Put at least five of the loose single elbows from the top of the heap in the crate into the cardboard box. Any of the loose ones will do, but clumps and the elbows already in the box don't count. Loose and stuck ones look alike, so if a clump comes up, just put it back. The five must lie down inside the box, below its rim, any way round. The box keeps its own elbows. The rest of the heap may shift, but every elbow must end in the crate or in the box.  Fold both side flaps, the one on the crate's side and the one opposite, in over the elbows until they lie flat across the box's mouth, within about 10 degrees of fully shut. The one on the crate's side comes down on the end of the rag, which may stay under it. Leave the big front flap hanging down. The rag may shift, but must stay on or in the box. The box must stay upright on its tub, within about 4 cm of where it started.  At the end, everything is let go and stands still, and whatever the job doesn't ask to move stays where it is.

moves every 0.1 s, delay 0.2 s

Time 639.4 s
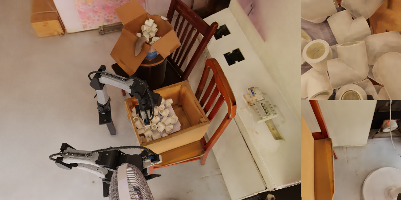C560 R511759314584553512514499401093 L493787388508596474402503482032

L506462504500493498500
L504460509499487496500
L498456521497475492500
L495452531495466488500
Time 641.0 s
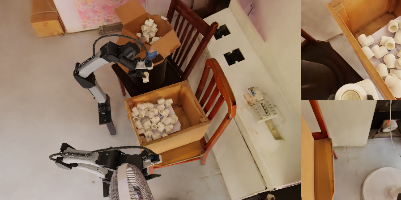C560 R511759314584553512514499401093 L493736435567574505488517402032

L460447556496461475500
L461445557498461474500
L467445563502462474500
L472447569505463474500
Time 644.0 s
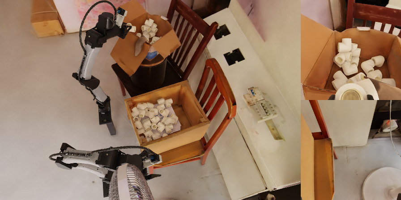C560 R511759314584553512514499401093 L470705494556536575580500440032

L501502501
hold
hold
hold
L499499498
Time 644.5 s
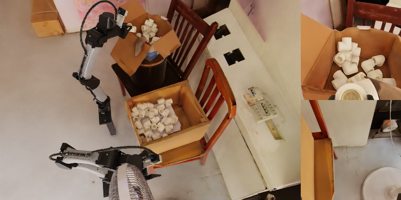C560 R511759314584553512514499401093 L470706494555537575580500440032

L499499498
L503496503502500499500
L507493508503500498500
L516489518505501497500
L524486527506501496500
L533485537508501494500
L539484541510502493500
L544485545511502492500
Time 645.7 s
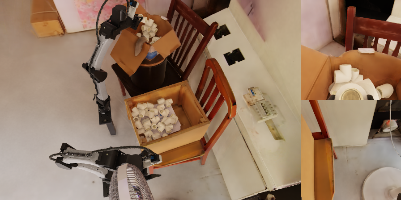C560 R511759314584553512514499401093 L487706516557528577580500440032

L536517527501503500500
L527527516496503504500
L522532510493503506500
L517537504491503508500
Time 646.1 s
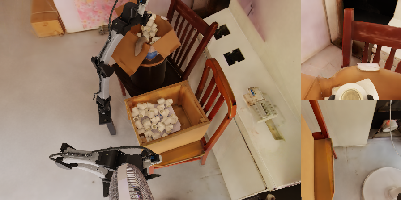C560 R511759314584553512514499401093 L498713529558529576579500439032

L513544500488503510500
L510543498488503511500
L509540497488503510500
L508529497491503507500
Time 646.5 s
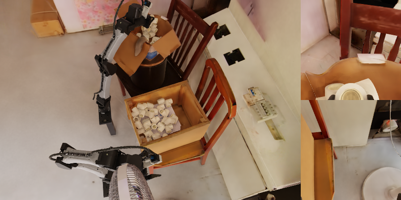C560 R511759314584553512514499401093 L502723532556539573579500439032

L505524497493502506500
L505517497496502504500
L505511498498501503500
L505510498498501503516
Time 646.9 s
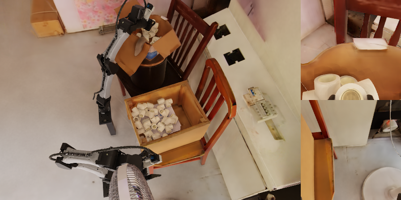C560 R511759314584553512514499401093 L503730532556547568578499437032

L505508498499501503516
L504507499499501502510
L504507499
L504507500
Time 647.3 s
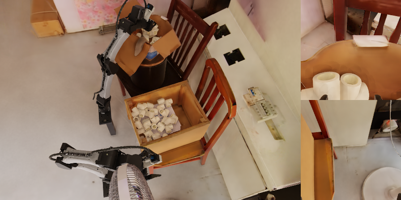C560 R511759314584553512514499401093 L503731532556548568578499437047

L503506500
L503503500
L503503500
L502502500
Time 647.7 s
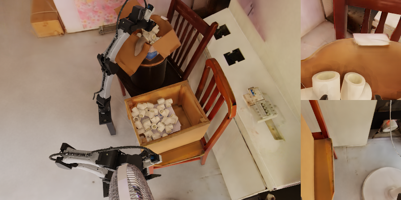C560 R511759314584553512514499401093 L503731532555549567577500437047

hold
hold
hold
L500492500502500498500
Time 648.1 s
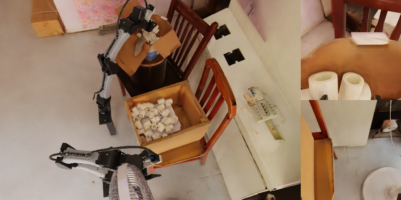C560 R511759314584553512514499401093 L504732532555550567577500436047

L501485501505500496500
L500470501509499493500
L500455501514499489500
L496439494517499486500
L492428487520499484500
L485426470517501485500
L481429456514502487500
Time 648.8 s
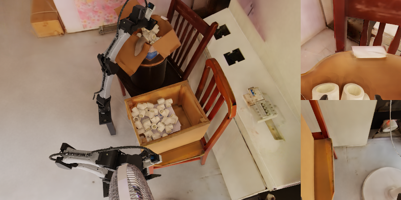C560 R511759314584553512514499401093 L505727533557541571578501437047

L476444437507505492500
L474462425501507498500
L469481418496508503500
L465494416493508506500
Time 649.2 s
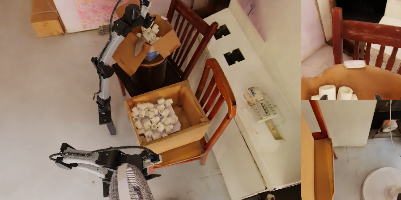C560 R511759314584553512514499401093 L501710520563528572575501434047

L459505419491508508500
L456510422491508508500
L454517425489507509500
L455522425487507509500
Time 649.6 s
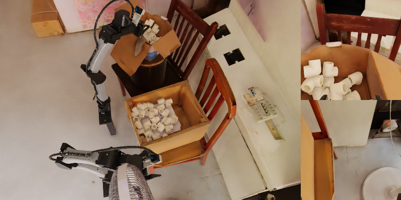C560 R511759314584553512514499401093 L492705494569533564568501427047

L464532428483507509500
L472543431479506509500
L489553437476505511500
L501556443475503512500
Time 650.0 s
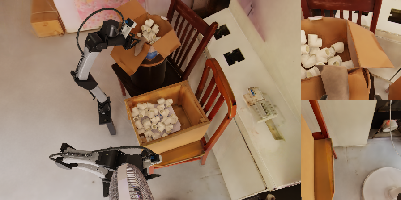C560 R511759314584553512514499401093 L481710469573544552559498419047

L511555448477500513506
L516554451480498514506
L513551450485496513505
L510550449488495513500
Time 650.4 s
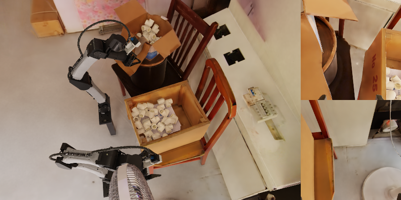C560 R511759314584553512514499401093 L484727446570565530548488413051

L503548445492496513500
L498546445494496513500
L493548442495500515500
L490550441495503518500
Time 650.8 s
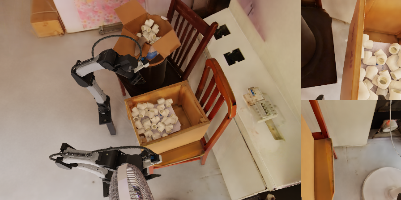C560 R511759314584553512514499401093 L489744424559579517543487411054

L489553441492507523505
L488555440488510528505
L490552443482511531500
L492548446478511533500
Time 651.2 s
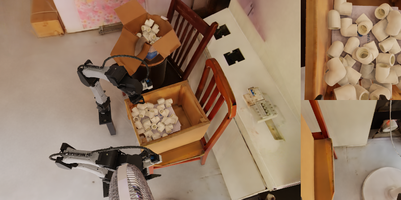C560 R511759314584553512514499401093 L489760402544590508535491407057

L495537456478509529500
L498528466479507524500
L500514480484503515500
L500505489489501509500
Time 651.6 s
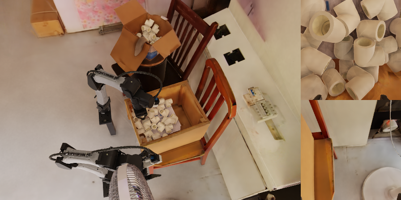C560 R511759314584553512514499401093 L489777387513599489530485406058

L497499496494500505500
L497497499496500503500
L497496501498499502500
L498496502
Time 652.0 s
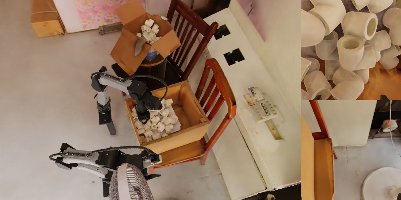C560 R511759314584553512514499401093 L490780383504598479529479407058

L498496503
L498496503
L497497503
L497499503
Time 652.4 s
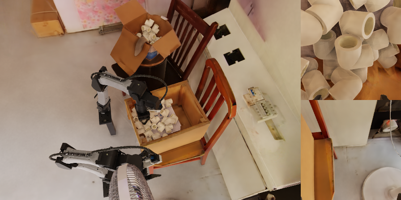C560 R511759314584553512514499401093 L490780382504598478529478407058

L496500502
L497500502
hold
hold
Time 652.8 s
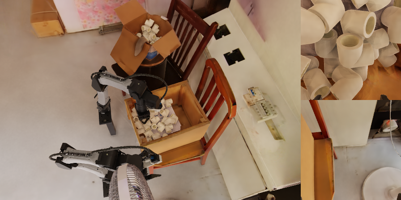C560 R511759314584553512514499401093 L489779383503597478530478407058

hold
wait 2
L497499498494516499500
L493499496488532499500
L491499496485541497495
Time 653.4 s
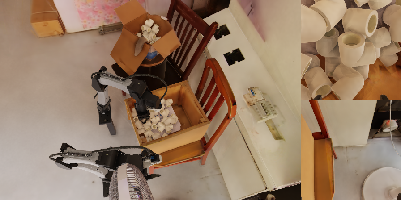C560 R511759314584553512514499401093 L489779383502598478530478407058

L489500496483543496495
L488500495482543494491
L489499495481541492493
L490497494479540490492
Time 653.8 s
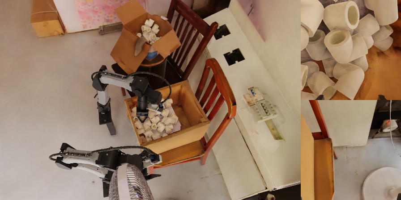C560 R511759314584553512514499401093 L488778384496594465498465406053

L491495494478539488500
L493494496479534488494
L494495498480529488500
L494498497486520492500
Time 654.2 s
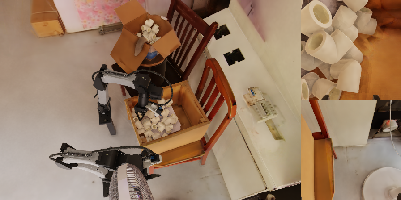C560 R511759314584553512514499401093 L487777384490587452463451421043

L494500495490513496500
L494500494494508498500
L495500495495505500500
L495501496497503501500
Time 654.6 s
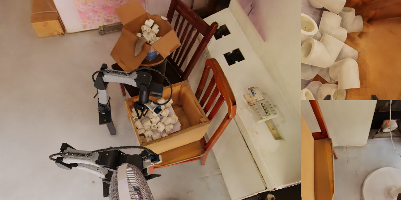C560 R511759314584553512514499401093 L486776385488582444446447434040

L495501496497502502500
L496501497498502502500
L497500497
L498500498
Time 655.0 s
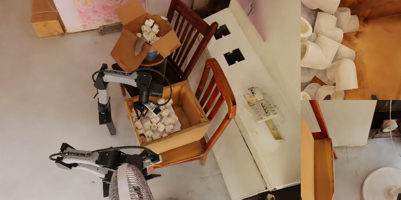C560 R511759314584553512514499401093 L486776384487581442444446437040

hold
hold
hold
L498505499502499502500
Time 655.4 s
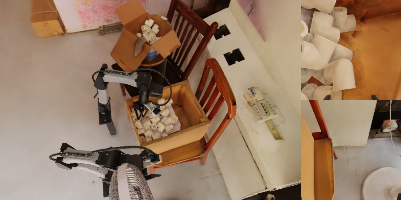C560 R511759314584553512514499401093 L485776384486580441444445438040

L497510499504498504500
L496514499506497507500
L496516498508497507500
L497517499508498507500
L497517500508498506500
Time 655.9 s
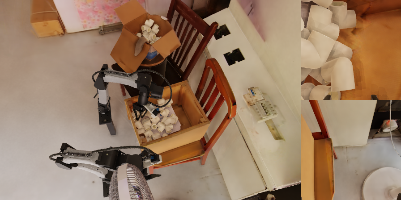C560 R511759314584553512514499401093 L484778383482580443447443437040

L499515501507498505500
L500514501507498505500
L501513500507498504500
L500514500507499504500
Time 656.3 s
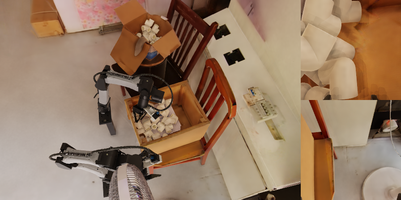C560 R511759314584553512514499401093 L482782382476581446451442435040

L500514500507499504500
L500514501507499504500
L500512500506499504500
L500510501506499503500
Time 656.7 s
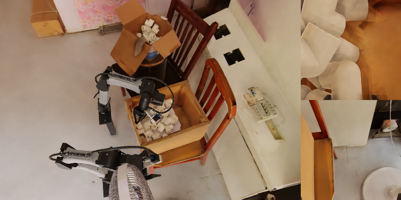C560 R511759314584553512514499401093 L482785382473582449453442433040

L501507502505499502500
L501505502504499501500
L501504503504499500500
L501503503504499500500
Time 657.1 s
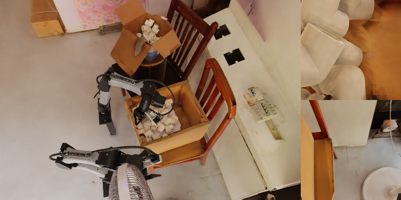C560 R511759314584553512514499401093 L481787381470582451456442431040

L501503503504499500500
L501503502504499500500
L501503502503499500500
L501502501
L501501501
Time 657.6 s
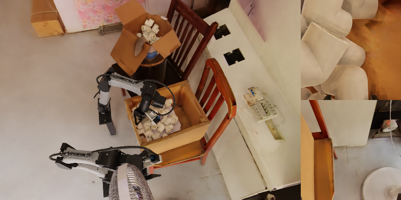C560 R511759314584553512514499401093 L481788381470583452456444430040

hold
hold
hold
hold
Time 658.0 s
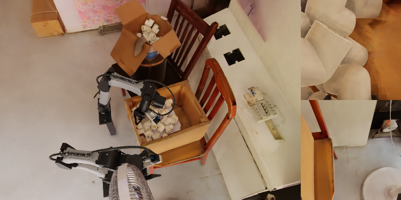C560 R511759314584553512514499401093 L481788382470583454457445429040

L500499498
L500499498500500499495
L500499497499500499495
L500499498499500499490
L500499499499500499490
L500499500500500499490
L501499500500500499495
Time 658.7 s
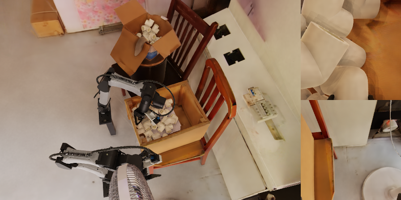C560 R511759314584553512514499401093 L481788381470583453457444429033

L501499500500500499495
L501499500500500499495
L502494500498500497505
L502488500496501495500
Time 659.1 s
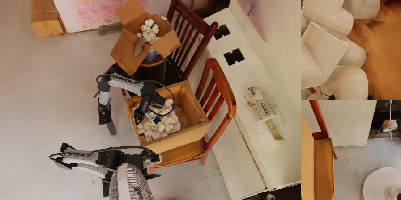C560 R511759314584553512514499401093 L481788381470583453457444429032

L504480500493501492500
L505471500491501489500
L506464501490500486500
L506460503489499485500
L506461510493496484500
L508463515496493484500
L510462529502486481500
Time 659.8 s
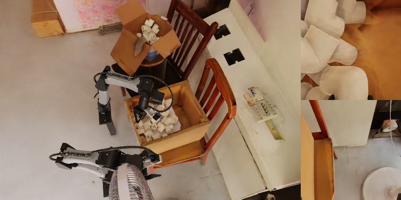C560 R511759314584553512514499401093 L483781382479583449451446431032

L513460542508478479500
L512456553510472477500
L511454557511469476500
L510454558511469477500
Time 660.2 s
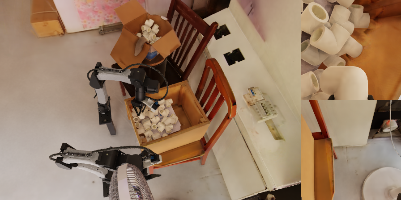C560 R511759314584553512514499401093 L485772391501587450453456423032

L510454558510469478500
L511451563510468477500
L511447567510467476500
L507443570511468475500
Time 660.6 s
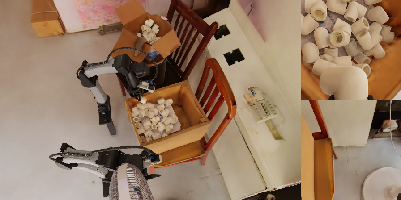C560 R511759314584553512514499401093 L486759408533588465472473408032

L503440570512469475500
L495439569513469475500
L489438568514468476500
L481436565515468476500
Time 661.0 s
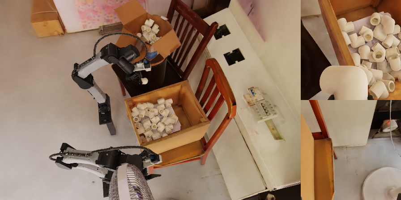C560 R511759314584553512514499401093 L488744429559580490501487401032

L476433564515467476500
L473434565516467476500
L473435567517466476500
L476440571517467479500
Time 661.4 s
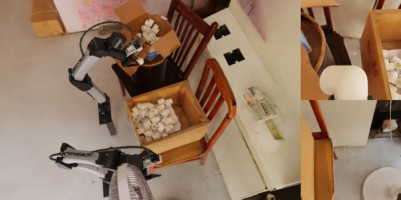C560 R511759314584553512514499401093 L483729447571568517528495404032

L480443574517468480500
L486452575515472484500
L491462573513475487500
L494470560511481490500
